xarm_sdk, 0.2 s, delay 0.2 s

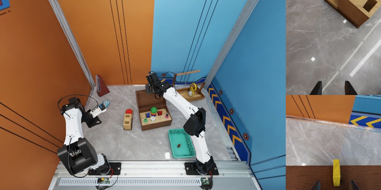R 500 6 233, 73 16 -67, 21 -98 -1, 40. L 250 359 173, 27 -32 -91, -77 -64 0, 31. Camera -127 59 879, 65 1 -76, 0 -100 -1
right.set_servo_cartesian([500.1, 5.9, 232.8, -179.4, -48.2, 11.5])
right.set_gripper_position(361)
left.set_servo_cartesian([250.1, 358.8, 173.1, -179.7, -24.9, -50.1])
left.set_gripper_position(285)

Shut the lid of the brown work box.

right.set_servo_cartesian([523.2, 7.8, 213.2, -179.8, -47.9, 11.4])
right.set_gripper_position(366)
left.set_gripper_position(290)
